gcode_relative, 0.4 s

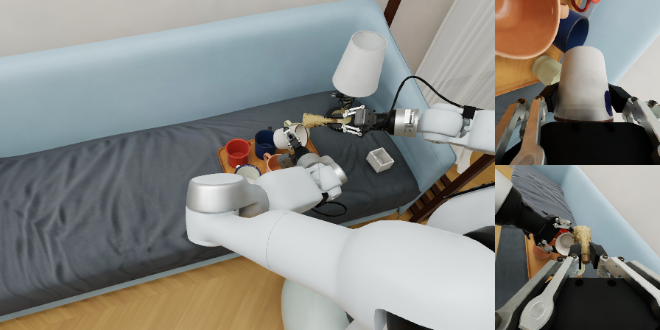R 523 -10 283, 59 72 -36, 76 -36 54, 18. L 583 70 168, 89 -11 -43, 44 42 80, 75. Camera 12 406 974, 52 -17 -84, -31 -95 0

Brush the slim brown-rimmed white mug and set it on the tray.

T1 G91 G1 X-3.1 Y26.4 Z-19.9 A0.1 B0.1 C0.1 S0.0
T2 G91 G1 X19.6 Y48.7 Z15.4 A11.4 B-6.3 C1.2 S33.9
